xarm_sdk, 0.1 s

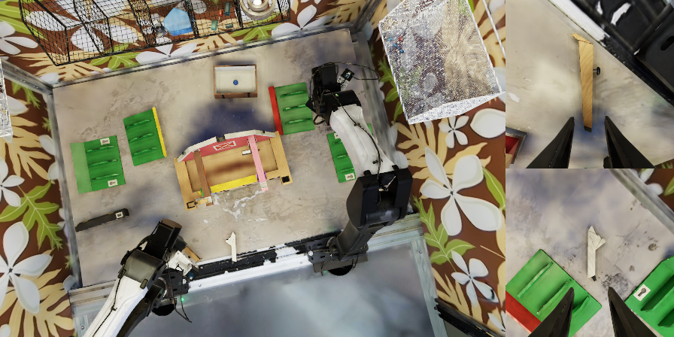R 464 -359 64, 26 -29 -92, -74 -67 0, 44. L 123 214 36, -1 0 -100, -57 82 0, 42. Camera 248 -70 867, 8 -2 -100, -21 -98 0
right.set_servo_cartesian([464.5, -359.2, 64.4, 179.9, -22.5, -48.0])
right.set_gripper_position(403)
left.set_servo_cartesian([123.4, 214.0, 36.0, 179.8, -0.4, -144.9])
left.set_gripper_position(385)

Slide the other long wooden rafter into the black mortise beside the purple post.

right.set_servo_cartesian([464.5, -359.5, 64.5, 179.8, -22.6, -48.0])
left.set_servo_cartesian([126.2, 212.3, 26.4, 180.0, 0.3, -144.7])
left.set_gripper_position(391)
